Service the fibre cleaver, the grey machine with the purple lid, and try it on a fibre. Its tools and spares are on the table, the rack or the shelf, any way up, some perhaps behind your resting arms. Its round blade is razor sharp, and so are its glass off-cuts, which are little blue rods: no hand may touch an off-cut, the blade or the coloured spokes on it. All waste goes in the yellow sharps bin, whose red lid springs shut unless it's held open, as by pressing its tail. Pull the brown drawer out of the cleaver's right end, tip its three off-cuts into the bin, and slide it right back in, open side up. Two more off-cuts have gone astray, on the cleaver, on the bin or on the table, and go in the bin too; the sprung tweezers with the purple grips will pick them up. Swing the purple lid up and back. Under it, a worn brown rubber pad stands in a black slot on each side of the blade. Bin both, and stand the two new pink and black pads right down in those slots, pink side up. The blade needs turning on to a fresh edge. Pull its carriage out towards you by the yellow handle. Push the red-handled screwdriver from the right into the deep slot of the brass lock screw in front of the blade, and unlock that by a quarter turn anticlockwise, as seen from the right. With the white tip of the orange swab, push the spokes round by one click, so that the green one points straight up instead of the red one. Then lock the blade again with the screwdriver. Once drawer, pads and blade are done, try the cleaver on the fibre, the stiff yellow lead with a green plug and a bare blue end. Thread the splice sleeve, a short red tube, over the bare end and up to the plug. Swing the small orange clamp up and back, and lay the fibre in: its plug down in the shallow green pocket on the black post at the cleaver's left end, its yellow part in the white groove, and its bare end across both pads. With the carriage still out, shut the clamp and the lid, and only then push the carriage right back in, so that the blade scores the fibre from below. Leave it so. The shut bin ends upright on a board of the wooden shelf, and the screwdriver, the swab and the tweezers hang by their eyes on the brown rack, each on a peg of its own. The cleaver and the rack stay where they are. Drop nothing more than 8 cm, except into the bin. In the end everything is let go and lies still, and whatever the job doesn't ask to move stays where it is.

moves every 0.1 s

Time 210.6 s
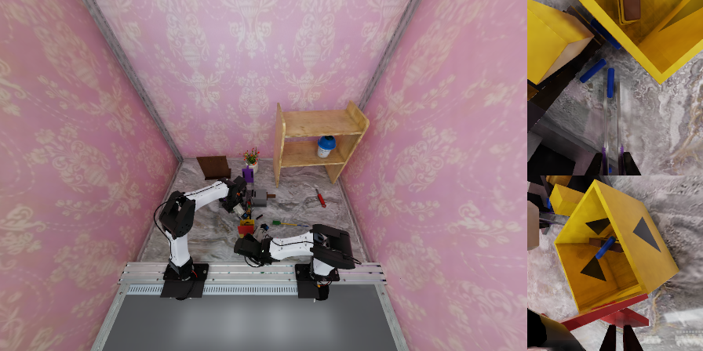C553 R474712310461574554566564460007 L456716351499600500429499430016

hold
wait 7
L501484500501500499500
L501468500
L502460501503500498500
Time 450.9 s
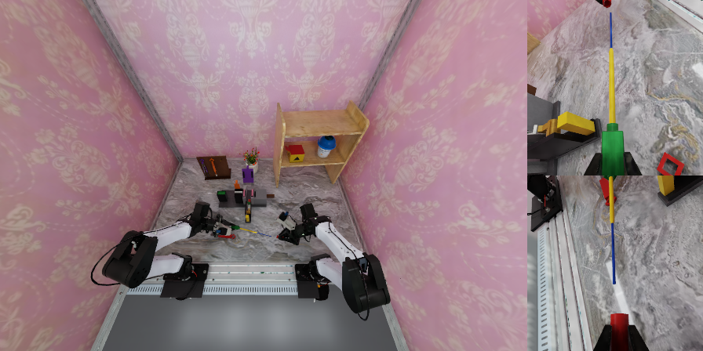C553 R516704309422562497533545583013 L460708324588547506479550416017

R489502497496500507500
R491501496496500506500
R494500495497500506500
R496499493497499505500
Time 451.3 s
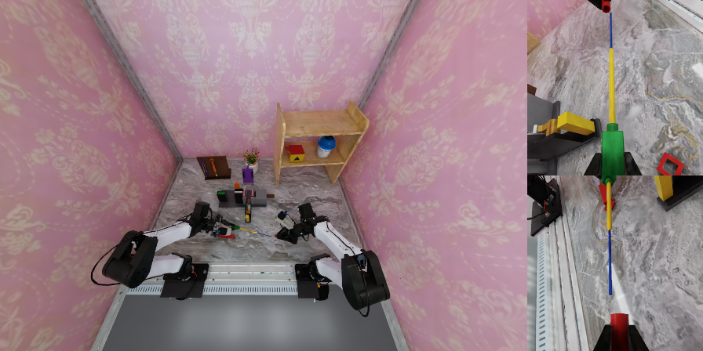C553 R514705310421561497532546583013 L460708324588547506479550416017

R496500492496499505500
R497500491496499504500
R497500491496499504500
R498499492497499504500
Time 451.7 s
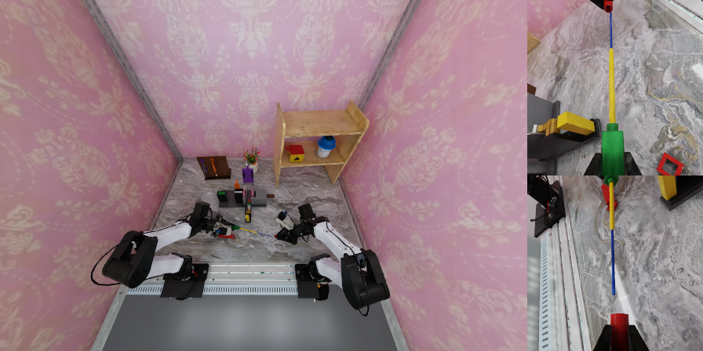C553 R514705309420559496531548582013 L460708324588547506479550416017

R498499495498499503500
R499498497
hold
hold
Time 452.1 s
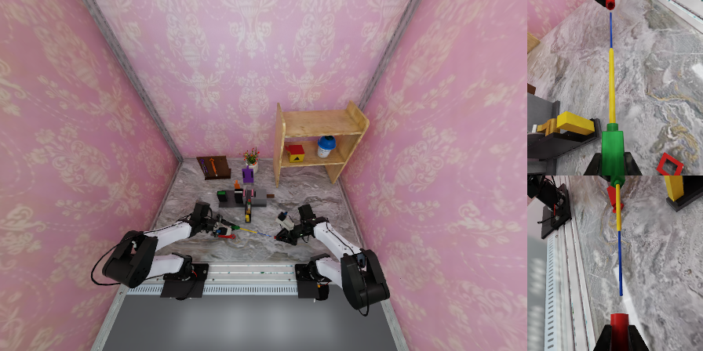C553 R513704308418557494530550581013 L460708324588547506479550416018

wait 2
R498501502
R496501504501501501500
R494500505
R495500505
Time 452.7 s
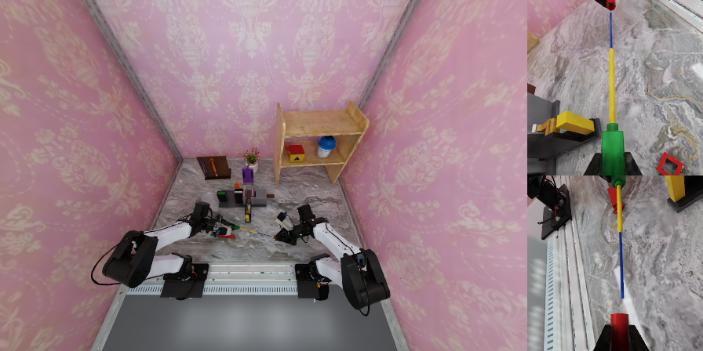C553 R512705308418557494529550581013 L460708324588548506479550416018

R493500505500500501500
R492502504
R493502504
R496501504
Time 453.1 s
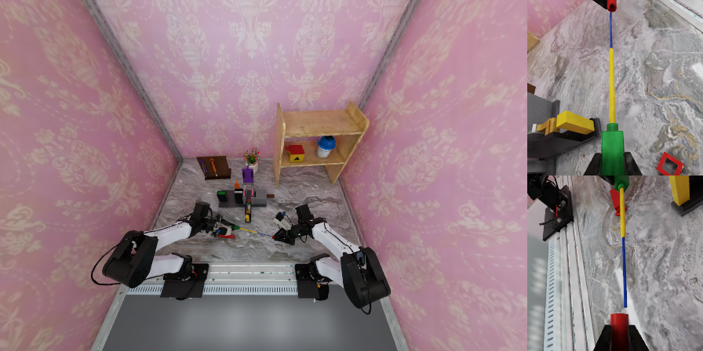C553 R511705308417556493528551582013 L460708324588548506479550416018

R498501504
R499501503
R499501503
R499501503
